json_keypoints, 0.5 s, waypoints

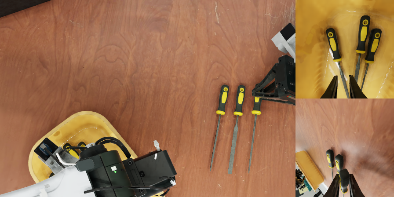R 401 -171 36, -14 60 -79, 5 -79 -61, 17. L 166 110 45, 3 25 -97, 87 -48 -10, 19. Camera 144 0 756, 28 5 -96, 18 -98 0
{"right": {"points": [418.2, -243.5, 130.6, 400.1, -156.7, 47.6, 402.0, -185.8, 25.0]}, "left": {"points": [162.7, 79.8, 161.5, 183.2, 100.5, 43.5, 148.9, 119.5, 47.4]}}

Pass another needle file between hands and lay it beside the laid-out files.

{"right": {"points": [418.7, -244.1, 117.5, 401.6, -163.3, 29.9, 402.6, -179.0, 17.6]}, "left": {"points": [162.7, 83.2, 152.5, 179.3, 106.1, 34.2, 144.1, 124.7, 39.7]}}
